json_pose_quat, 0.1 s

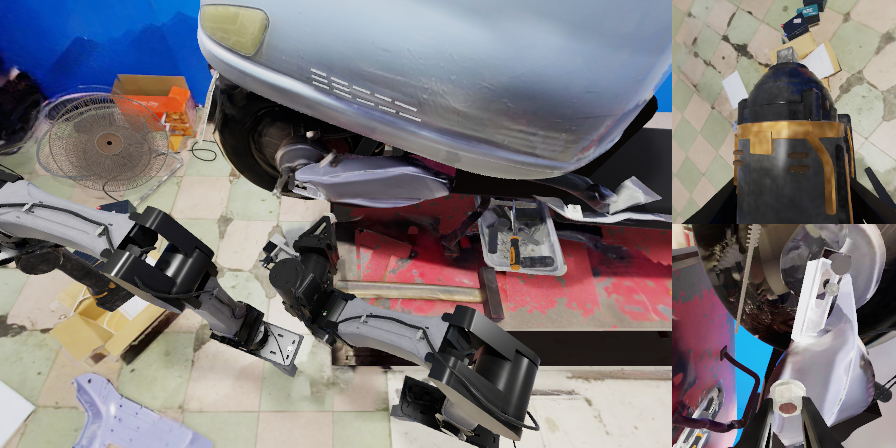R 228 133 232, 99 12 -9, 6 26 97, 22. L -20 631 261, -2 53 -85, 79 -51 -34, 65. Camera -83 -2 812, 48 17 -86, 34 -94 0
{"right": {"position": [0.228, 0.133, 0.232], "rotation": [0.508, 0.418, 0.608, 0.445], "gripper": 0.022}, "left": {"position": [-0.020, 0.631, 0.261], "rotation": [0.251, -0.862, -0.426, -0.113], "gripper": 0.065}}

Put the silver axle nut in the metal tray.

{"right": {"position": [0.229, 0.090, 0.217], "rotation": [0.496, 0.468, 0.596, 0.424], "gripper": 0.000}, "left": {"position": [-0.021, 0.637, 0.266], "rotation": [0.267, -0.857, -0.424, -0.119], "gripper": 0.024}}
